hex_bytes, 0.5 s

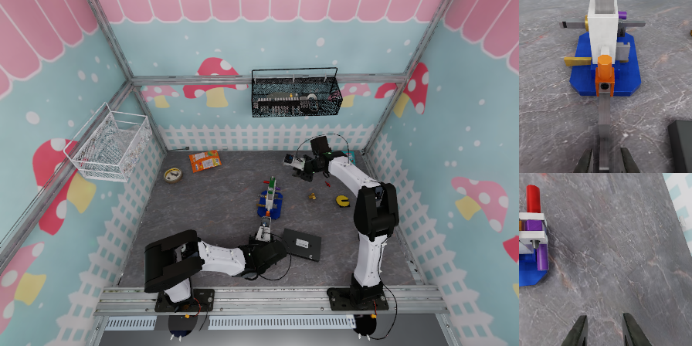R 164 749 612, -49 78 38, 25 -29 92, 29. L 25 815 353, 16 50 85, 98 0 -18, 22. Camera 876, 0 78 63, 100 0 0

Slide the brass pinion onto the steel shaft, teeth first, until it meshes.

6A67248D090944E67F968800800800800800800C49
